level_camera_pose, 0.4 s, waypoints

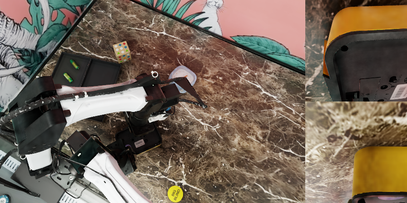R -62 702 57, 40 90 18, -41 0 91, 5. L -58 697 144, -21 96 -20, 41 -10 -91, 11. Camera 753, 0 94 33, 100 0 0
R485676264540590518459500591005 L485674286479596480541490409011

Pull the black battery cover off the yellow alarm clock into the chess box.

R485676264540590516460501592000 L486678286480596480541490410010
